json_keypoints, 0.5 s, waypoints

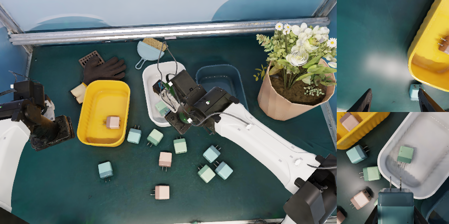R 344 -5 154, 28 29 -91, 71 -70 0, 41. L 302 346 131, 9 1 -100, 30 -95 2, 63. Camera 73 20 847, 38 0 -92, -5 -100 -2
{"right": {"points": [309.8, -39.6, 264.0, 321.7, 16.7, 154.4, 365.6, -26.2, 154.3]}, "left": {"points": [290.9, 344.7, 250.0, 314.3, 306.6, 131.2, 289.3, 385.6, 129.9]}}

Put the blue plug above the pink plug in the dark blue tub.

{"right": {"points": [374.4, -161.7, 243.3, 386.1, -121.3, 128.6, 414.8, -156.0, 128.2]}, "left": {"points": [256.1, 282.7, 259.2, 262.3, 243.8, 138.3, 270.0, 327.5, 141.0]}}
